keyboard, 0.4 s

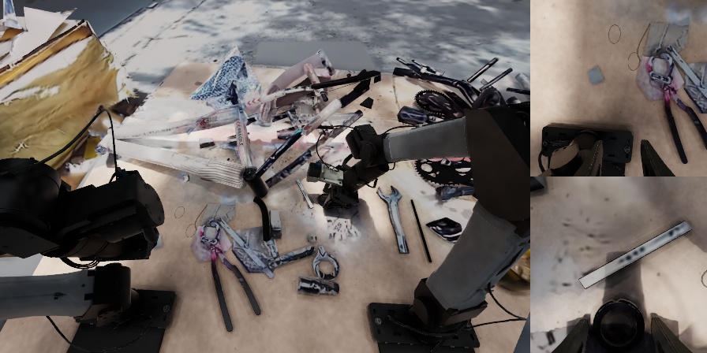R 170 569 381, -46 88 7, 18 1 98, 57. L -239 419 186, -1 94 35, 100 -1 4, 36. Camera 583, -1 78 63, 100 2 0

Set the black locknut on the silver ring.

R> a1 r1 j1 x5
